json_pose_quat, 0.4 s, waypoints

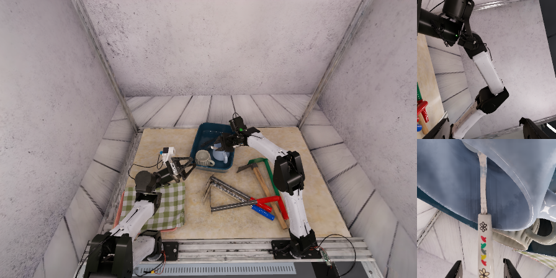R 476 21 131, 22 69 -69, -89 -14 -42, 36. L 259 138 297, 40 -90 18, -22 10 97, 70. Camera -138 70 896, 66 0 -75, -1 -100 -1
{"right": {"position": [0.476, 0.021, 0.131], "rotation": [0.373, -0.744, 0.540, 0.121], "gripper": 0.036}, "left": {"position": [0.259, 0.138, 0.297], "rotation": [0.736, 0.635, 0.080, 0.219], "gripper": 0.070}}

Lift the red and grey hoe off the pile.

{"right": {"position": [0.453, -0.021, 0.164], "rotation": [0.361, -0.792, 0.484, 0.092]}, "left": {"gripper": 0.069}}
